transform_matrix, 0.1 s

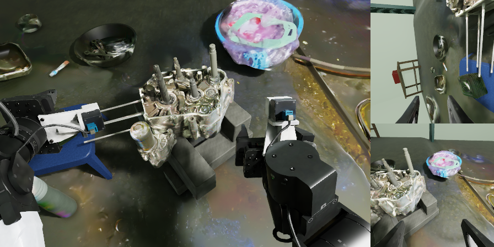R 260 -111 339, 96 5 -29, 5 -100 2, 78. L 275 286 400, 92 10 -37, -37 -1 -93, 40. Camera -15 -7 738, 58 10 -81, 6 -99 -8
right matrix: 0.291 0.054 0.955 0.260 0.035 -0.998 0.046 -0.111 0.956 0.020 -0.293 0.339; gripper: 0.078
left matrix: 0.093 -0.373 0.923 0.275 -0.995 -0.010 0.097 0.286 -0.027 -0.928 -0.372 0.400; gripper: 0.040

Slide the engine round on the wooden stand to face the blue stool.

right matrix: 0.426 0.127 0.896 0.251 0.109 -0.990 0.089 -0.128 0.898 0.060 -0.435 0.329
left matrix: 0.093 -0.366 0.926 0.274 -0.995 -0.007 0.097 0.285 -0.029 -0.930 -0.365 0.404
